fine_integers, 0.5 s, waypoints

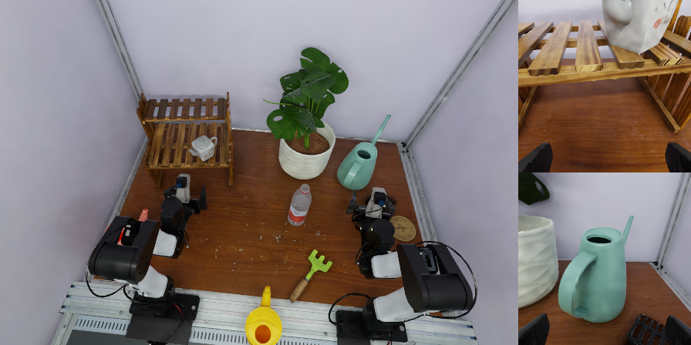R 366 -305 153, 99 -10 -4, -10 -99 6, 91. L 363 297 107, 97 0 -23, 0 -100 -1, 91. Camera -130 31 943, 57 3 -82, 9 -100 2
36578,-30524,15322,21885,-432,20925,9060,36311,29726,10718,-24563,61,-19487,9060

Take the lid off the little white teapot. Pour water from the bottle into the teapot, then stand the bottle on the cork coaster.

34134,-25725,15322,21885,-432,20925,9060,36311,29726,16718,-24563,61,-19487,7222
